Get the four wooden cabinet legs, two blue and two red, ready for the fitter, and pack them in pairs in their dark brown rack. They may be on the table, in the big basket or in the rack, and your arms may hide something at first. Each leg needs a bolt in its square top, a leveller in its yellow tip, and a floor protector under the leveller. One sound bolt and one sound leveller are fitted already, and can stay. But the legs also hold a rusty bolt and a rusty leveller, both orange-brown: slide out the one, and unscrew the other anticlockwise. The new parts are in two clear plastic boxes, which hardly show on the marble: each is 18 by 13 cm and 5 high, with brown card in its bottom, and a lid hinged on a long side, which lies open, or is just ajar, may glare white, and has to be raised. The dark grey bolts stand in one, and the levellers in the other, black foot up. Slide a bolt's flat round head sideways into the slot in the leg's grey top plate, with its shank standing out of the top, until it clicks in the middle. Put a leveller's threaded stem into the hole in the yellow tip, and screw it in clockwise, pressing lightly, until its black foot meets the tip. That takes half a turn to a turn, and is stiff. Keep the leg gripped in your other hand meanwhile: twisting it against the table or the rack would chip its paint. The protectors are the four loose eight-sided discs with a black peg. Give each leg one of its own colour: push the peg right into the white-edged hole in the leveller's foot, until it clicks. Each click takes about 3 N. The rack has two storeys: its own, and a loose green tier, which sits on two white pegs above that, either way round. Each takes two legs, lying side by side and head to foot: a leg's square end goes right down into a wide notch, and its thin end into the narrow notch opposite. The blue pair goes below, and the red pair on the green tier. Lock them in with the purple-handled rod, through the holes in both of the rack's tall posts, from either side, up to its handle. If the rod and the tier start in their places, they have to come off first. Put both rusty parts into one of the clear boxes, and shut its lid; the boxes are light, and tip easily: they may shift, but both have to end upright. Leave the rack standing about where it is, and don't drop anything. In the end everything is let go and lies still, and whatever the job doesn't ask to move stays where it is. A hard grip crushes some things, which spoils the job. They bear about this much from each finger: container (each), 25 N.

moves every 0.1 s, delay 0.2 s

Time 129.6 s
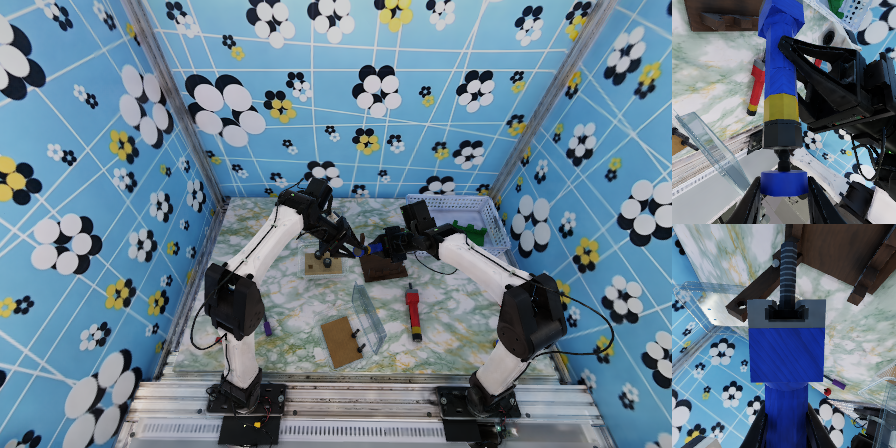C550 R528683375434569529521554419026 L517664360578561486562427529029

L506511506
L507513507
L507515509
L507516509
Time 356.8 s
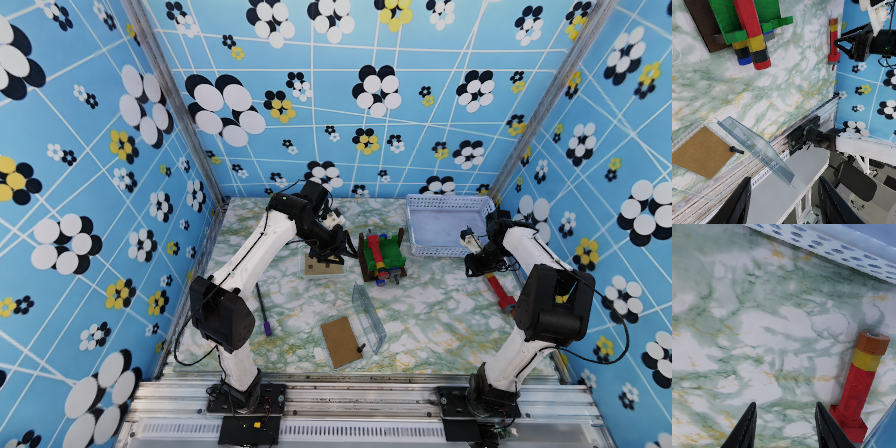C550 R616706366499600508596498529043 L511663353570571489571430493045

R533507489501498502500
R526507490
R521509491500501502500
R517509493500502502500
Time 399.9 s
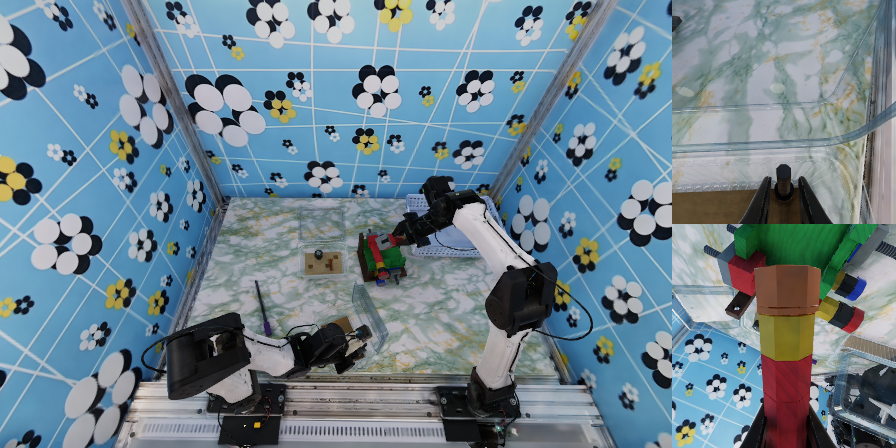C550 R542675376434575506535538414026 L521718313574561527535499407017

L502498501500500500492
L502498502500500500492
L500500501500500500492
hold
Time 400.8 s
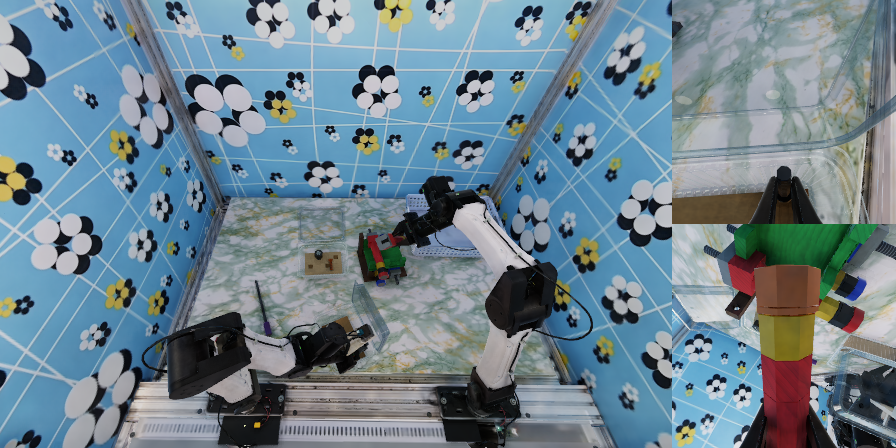C550 R542675376434575506535538414026 L522718314574561528535499406008

L499499499
L498497499
L495492498
L493485498
L489474496
L486470494
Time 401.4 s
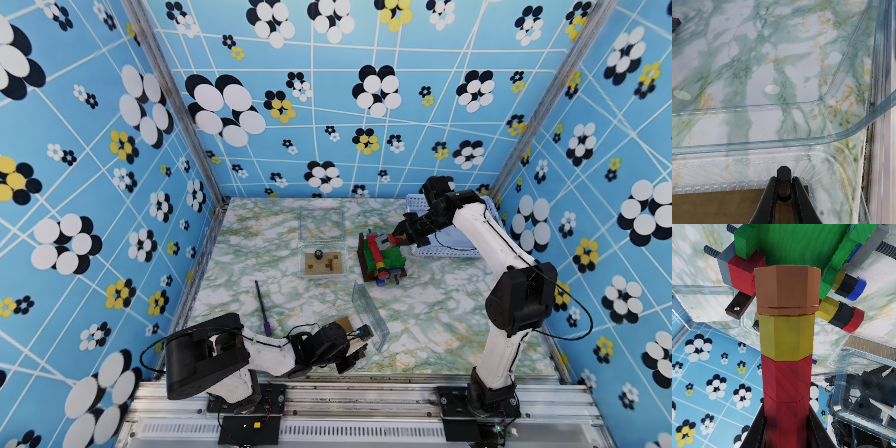C550 R542675376434575506535538414026 L522716313574561527535499406009

L481468495
L479469497499499502492
L470472510498496502492
L463476520497493502492
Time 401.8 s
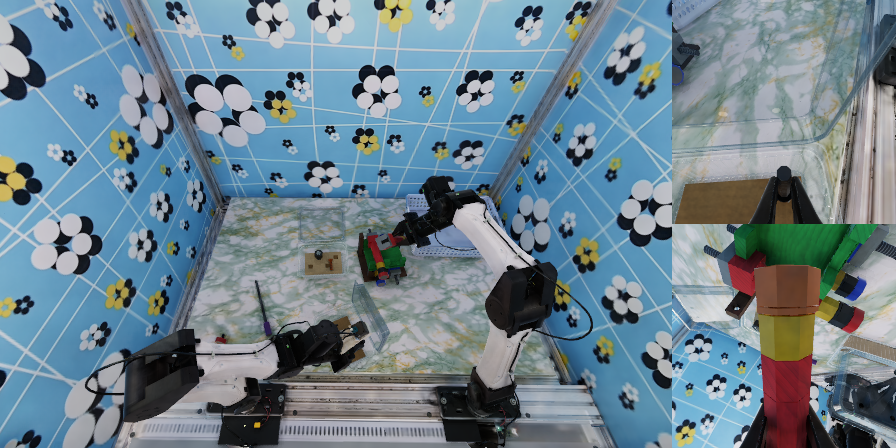C550 R542675376434575506535538414026 L518704313577557529536500407009

L462485528497491501492
L467491526497493500492
L471494524498495499492
L482494515
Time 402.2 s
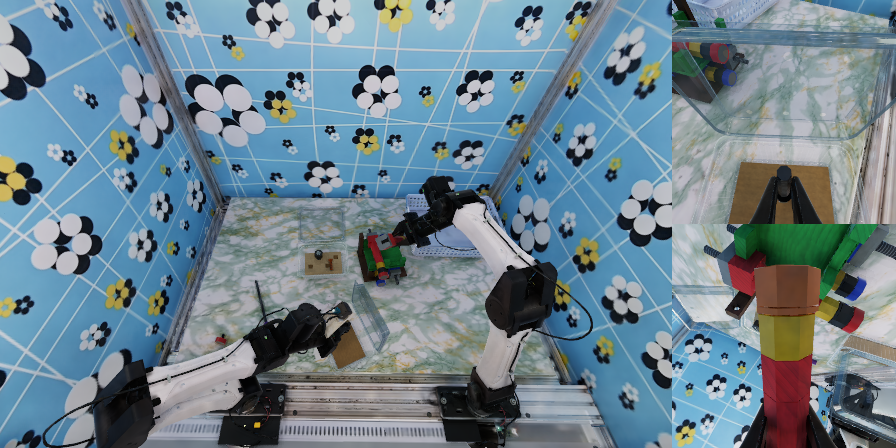C550 R542675376434575506535538414026 L506697323573556539549498413009

L485492516501499496492
L485491521503499495492
L480491529504496493492
L486492523504498494492
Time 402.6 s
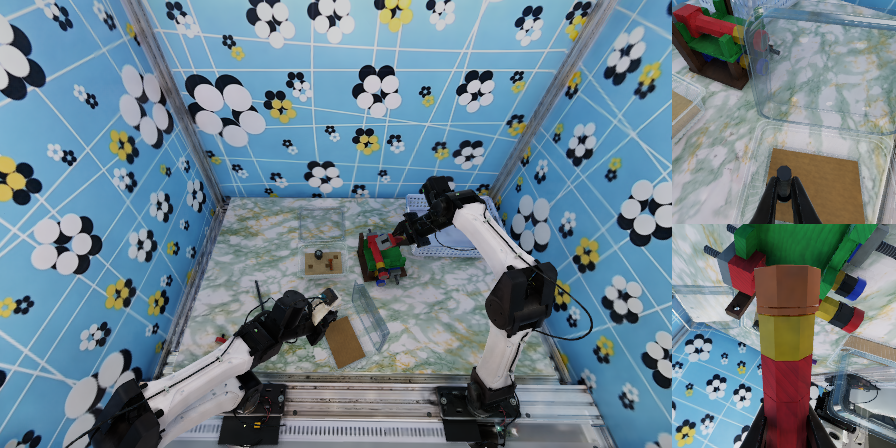C550 R542675376434575506535538414026 L498697331570557544556495417009

L489497521506501493492
L488503522507502493492
L483508528508501492492
L489503520508502494492
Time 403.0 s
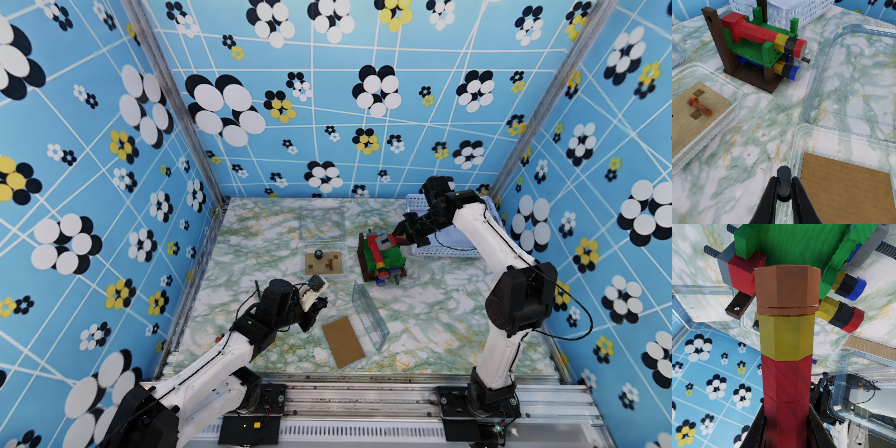C550 R542675376434575506535538414026 L491698341568553550562494422009

L495505517511506493492
L496509517514508492492
L493519518513508492492
L495519513513507493492
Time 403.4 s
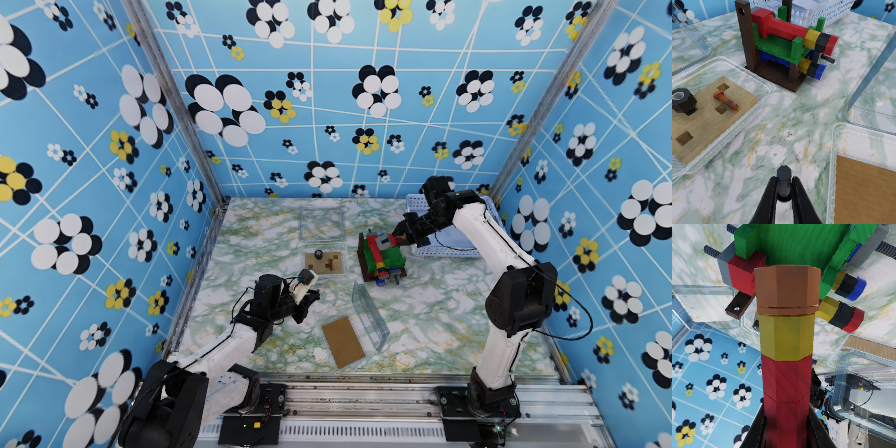C550 R542675376434575506535538414026 L486704348570548553563494423008

L502507509516509494492
L506499508518509494492
L505494506516507495492
L504495502513505496492
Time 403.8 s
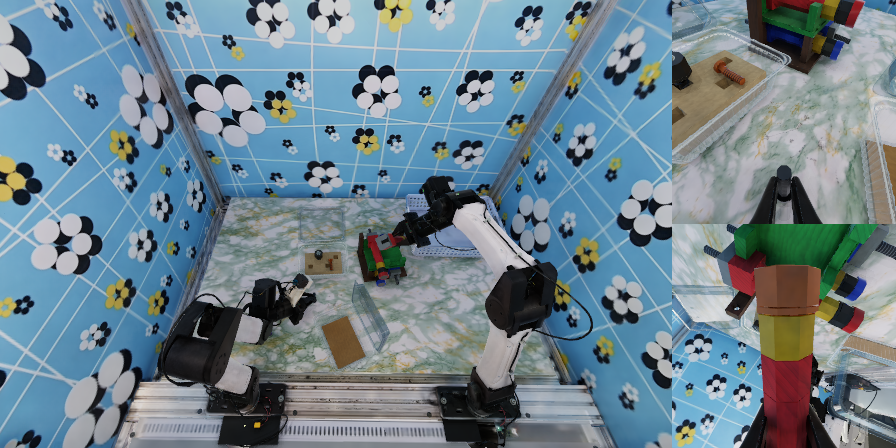C550 R542675376434575506535538414026 L484716351573545552561492421008

L503495500510504497492
L502499499508504498492
L502501498505503498492
L501503497504503499492
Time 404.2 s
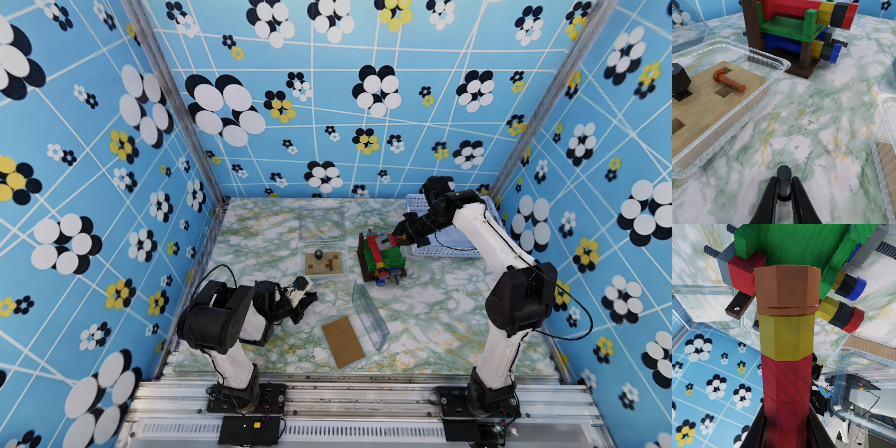C550 R542675376434575506535538414026 L484718353575540553559497419008

L502503496504503499492
L501503495503503499492
L501502495503502499492
L501501495502502499492
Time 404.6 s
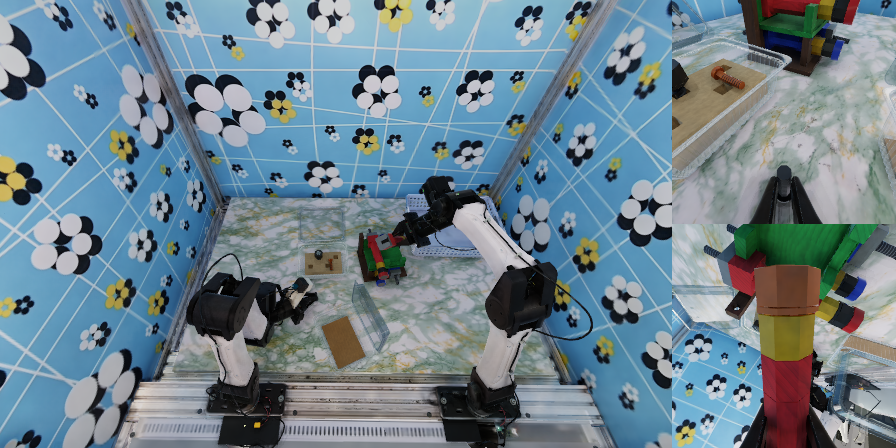C550 R542675376434575506535538414026 L484720353575539553558498419008

L501501494
L501501494
L501501493
L501501493
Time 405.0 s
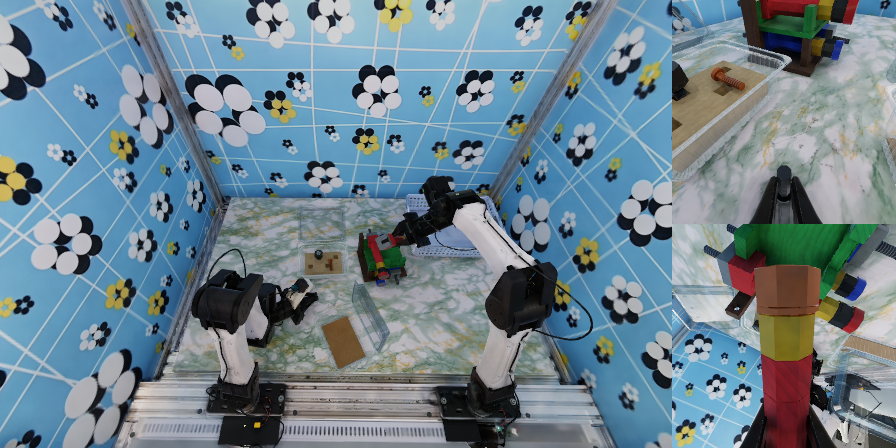C550 R542675376434575506535538414026 L484720353575537554558499419008

L500501494
L501501495
L501501496
L500501497
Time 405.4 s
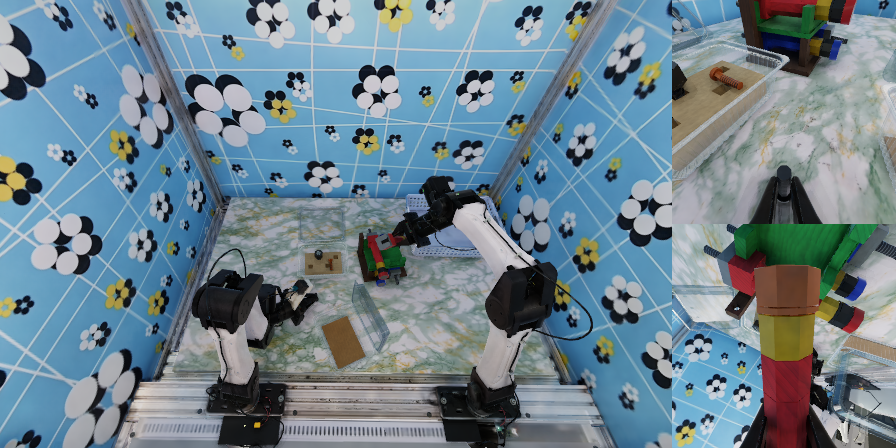C550 R542675376434575506535538414026 L484720353576537553558499418008

L500501498
hold
hold
hold
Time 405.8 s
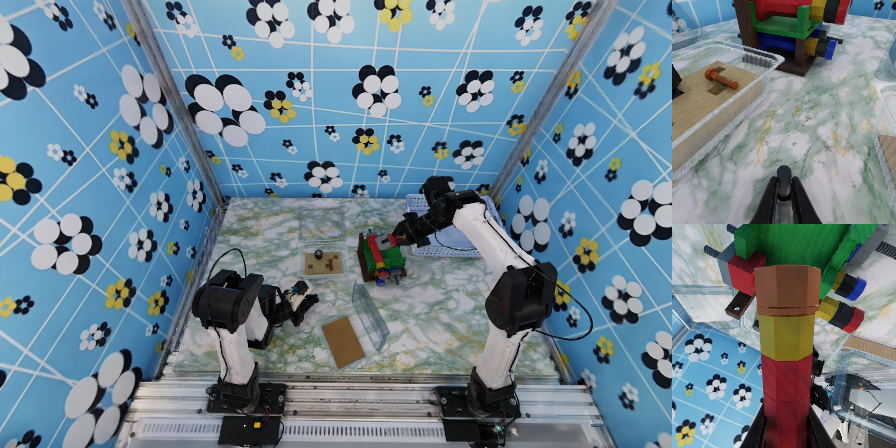C550 R542675376434575506535538414026 L485720352577537553557499418008

L499501500500500500518
L499501500500500500518
L499501500500500500515
hold
hold
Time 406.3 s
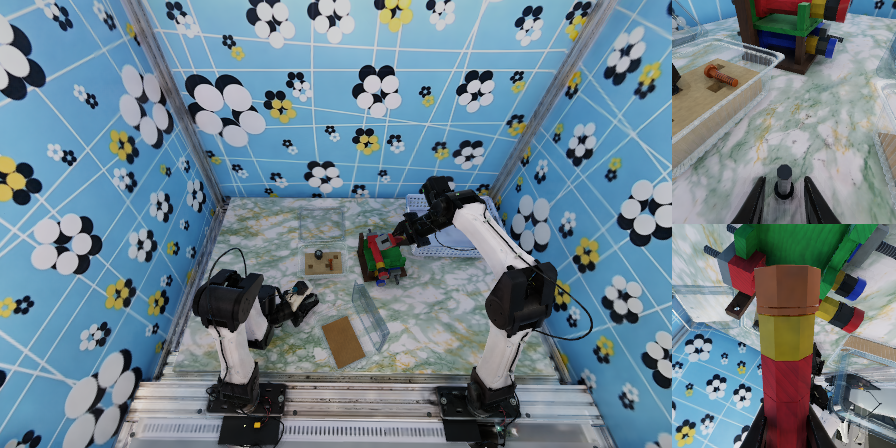C550 R542675376434575506535538414026 L484720352577537552557499418025

hold
L498494499
L495489497
L489476493499499501500
L486467490
L488466488492498504500
L491476485482497507500
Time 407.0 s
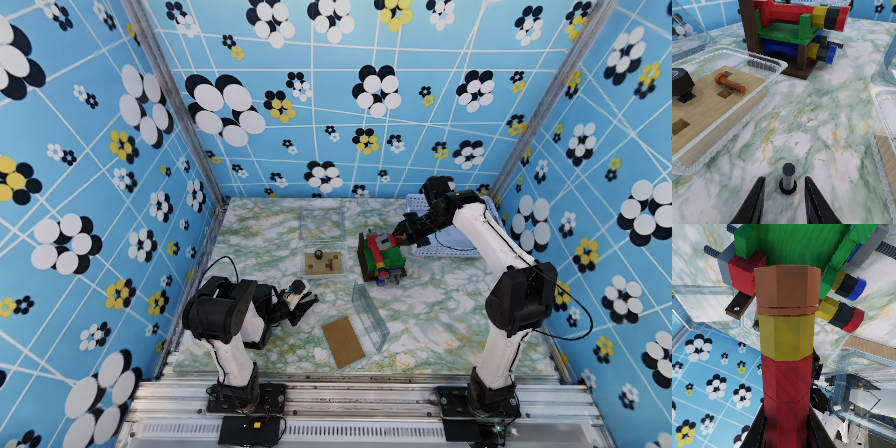C550 R542675376434575506535538414026 L481711352576534556559503419025

L497490486472496511500
L497498489467495514500
L499510488464494518500
L499515487465495520500
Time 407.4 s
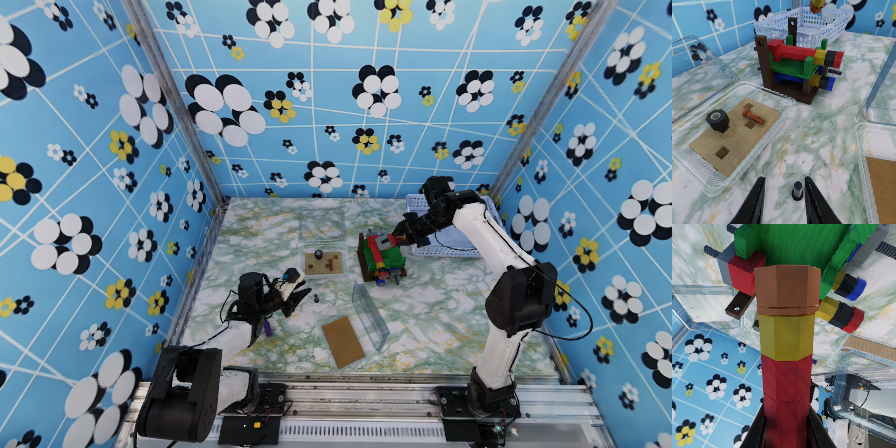C550 R542675376434575506535538414026 L480697352572542555560502420025

L499515488469496522500
L497514490472497524500
L497513491475498525500
L497511492477499526500
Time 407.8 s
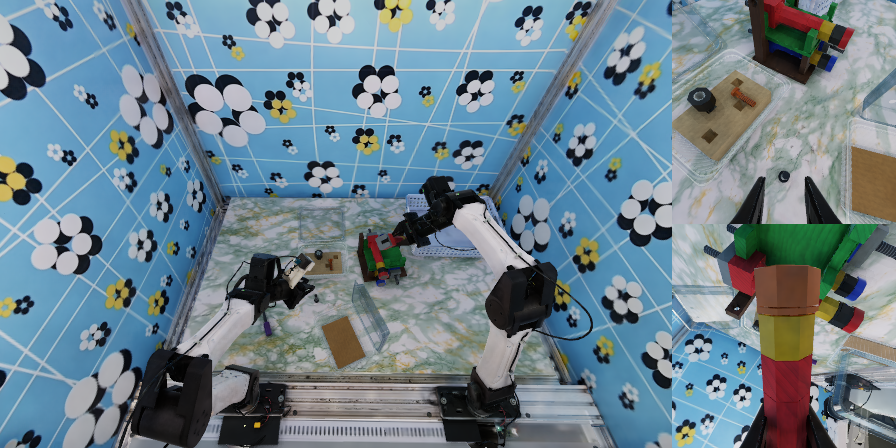C550 R542675376434575506535538414026 L482698352562567541562490422025

L496511493480500526500
L496511493481501527500
L495511493483502528500
L495511493484504528500
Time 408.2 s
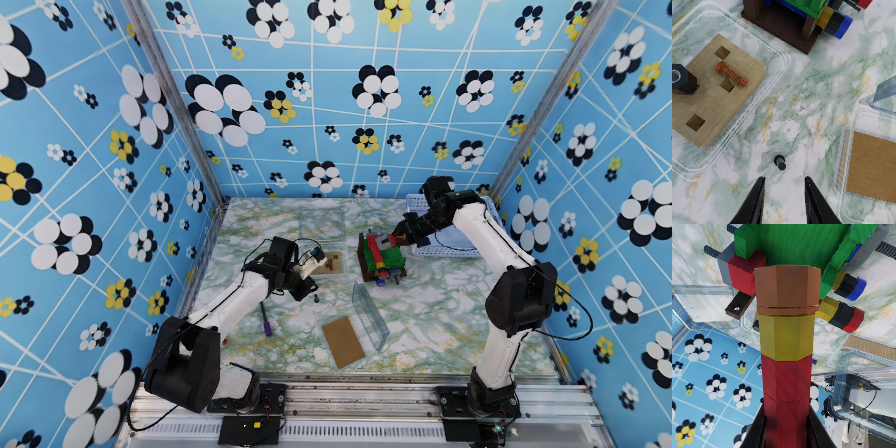C550 R542675376434575506535538414026 L485701353546585525563488423025

L494512493486504528500
L492512492487505527500
L490508491490504522500
L489506492492503519500
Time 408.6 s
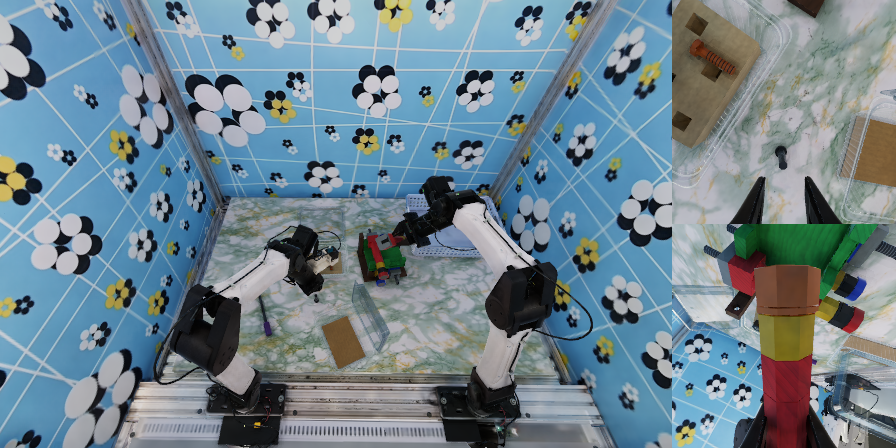C550 R542675376434575506535538414026 L487705354524597509560493420025

L489504492494503516500
L492505494494503516500
L494505494495503514500
L494504494495503513500
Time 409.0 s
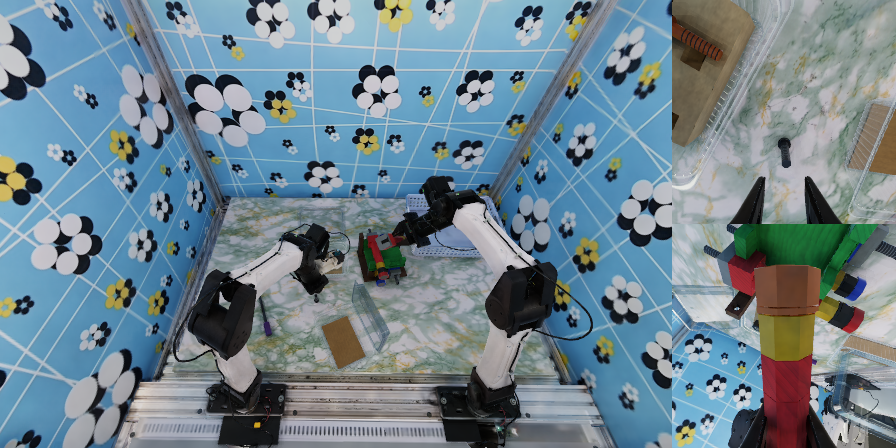C550 R542675376434575506535538414026 L486708354513599504558496419025

L493503494496503512500
L493499495497502510500
L494497495498501508500
L494496495498501506500
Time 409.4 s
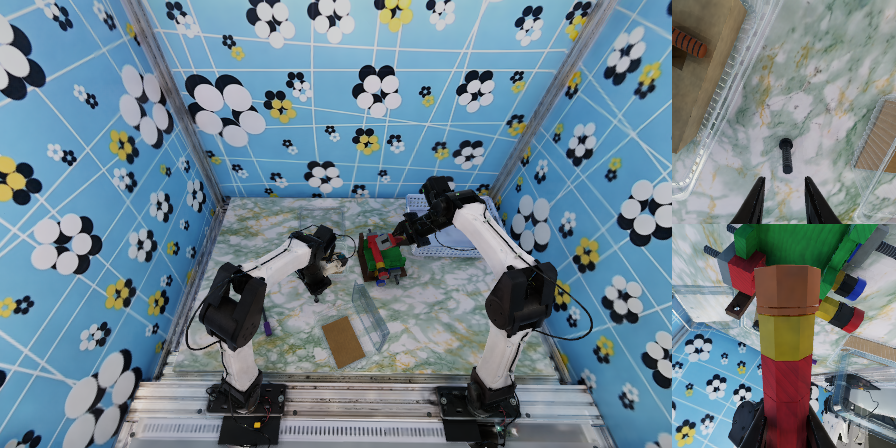C550 R542675376434575506535538414026 L486711354505600500557497418025

L495495495499501505500
L496495495499501505500
L496495495499501505500
L496496496499501504500
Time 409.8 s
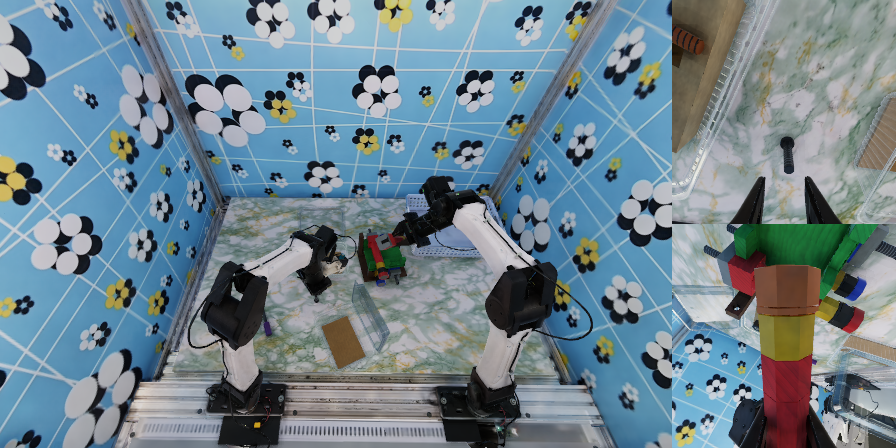C550 R542675376434575506535538414026 L486711354504600500556498417025

L497498497499500503500
L497499497
hold
hold
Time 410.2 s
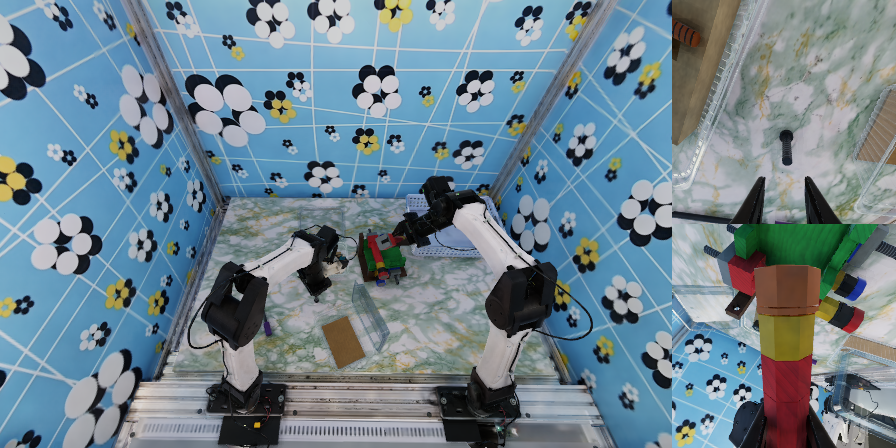C550 R542675376434575506535538414026 L485710353500600499556499417025

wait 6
L501503501
L501505501
L500513500
L499519498
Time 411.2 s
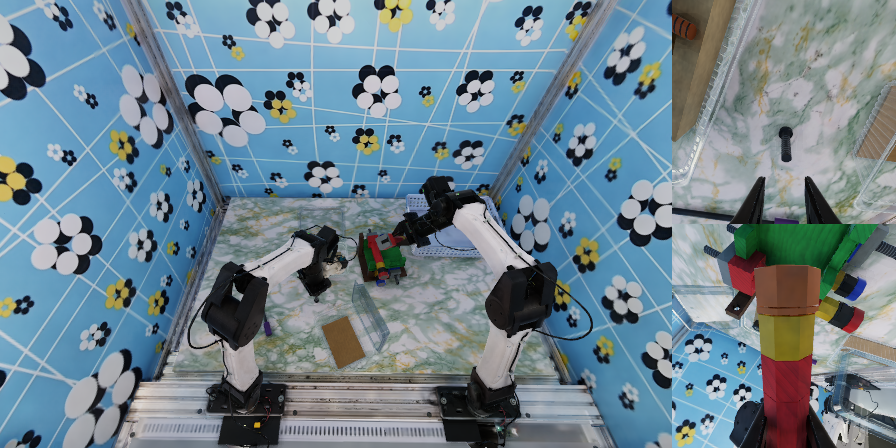C550 R542675376434575506535538414026 L485710353500600499556499417025

L498519496
L498520496
L499518498
L499519497
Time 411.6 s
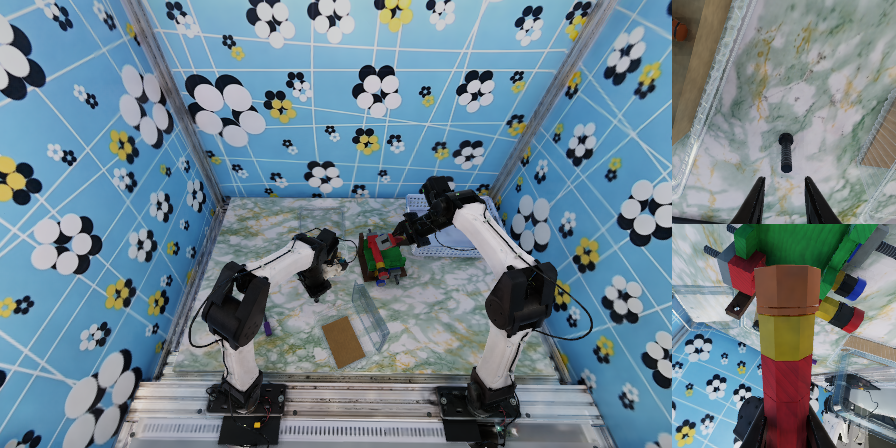C550 R542675376434575506535538414026 L485713353500600500556500417025

L498517497
L498516497
L498515497
L498516497
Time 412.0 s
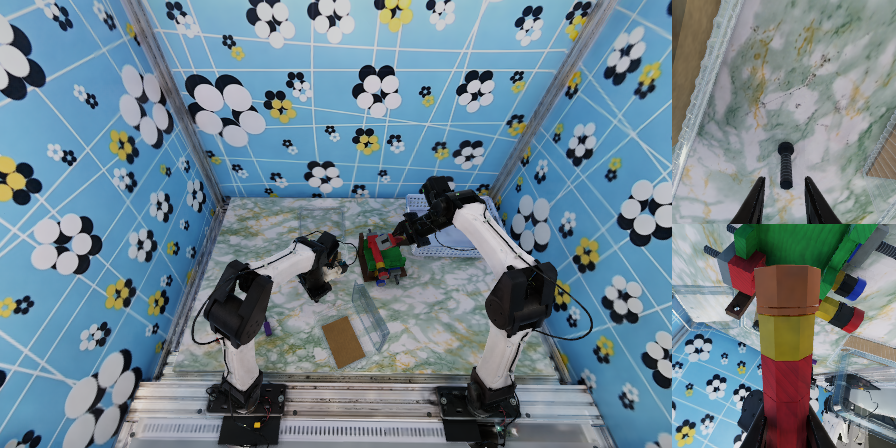C550 R542675376434575506535538414026 L485716353501600500556500417025

L497515496
L498514496
L497511496
L497509496
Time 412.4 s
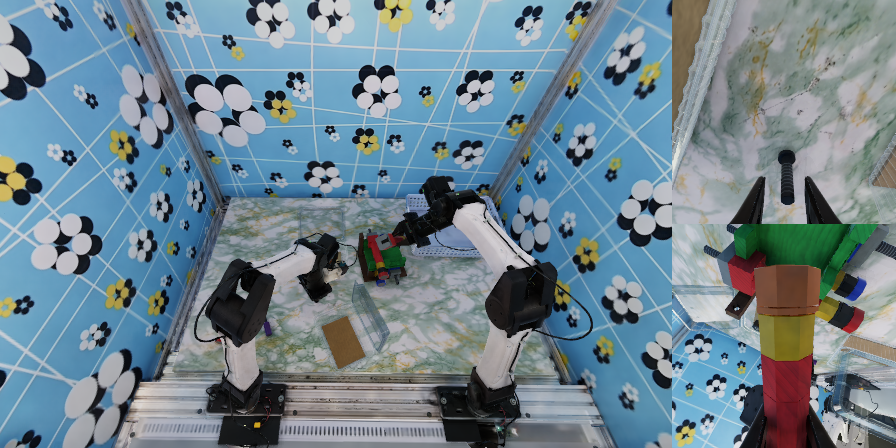C550 R542675376434575506535538414026 L485718353501600501556500417025

L497508495
L497508495
L496508495
L497507496
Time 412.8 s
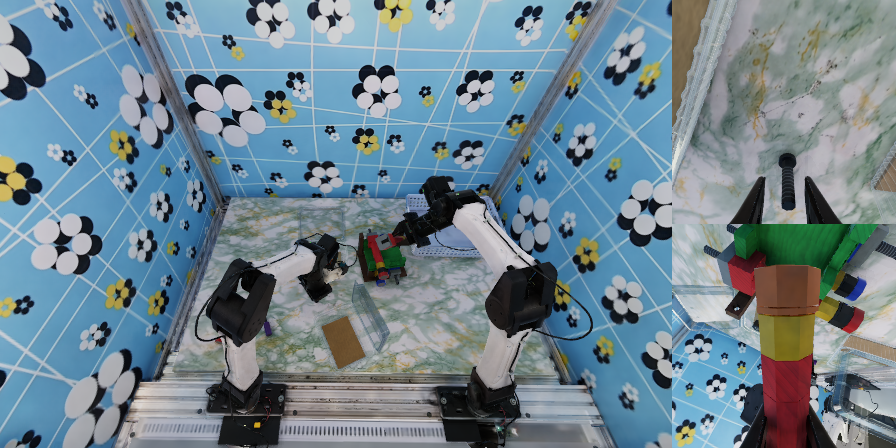C550 R542675376434575506535538414026 L485719353501600501556500417025

L498504497499500501474
L499502499499500500474
L500500500500500500491
L500500500500500500492
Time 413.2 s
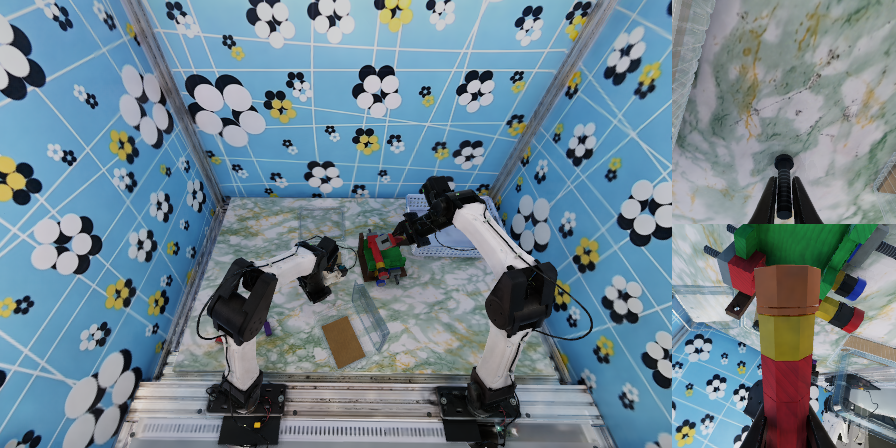C550 R542675376434575506535538414026 L485721352500600499556499417009

L500500500500500500492
L500500500500500500492
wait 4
L500496500
L500492500
L500482500501499499492
L500472500
L505456501505498497492
L510441503510497494492
L517426502515497490492
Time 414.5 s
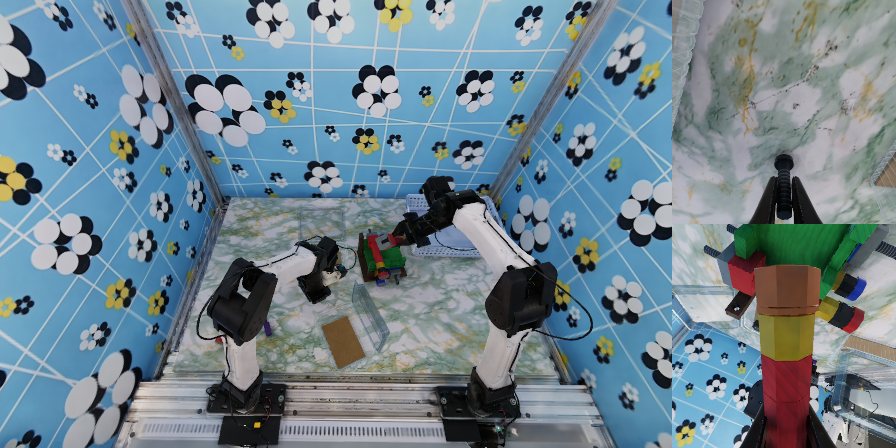C550 R542675376434575506535538414026 L484718351499600497556498417009

L522419500517497488492
L527418500517497487492
L529420499516497486492
L532423499515497485492
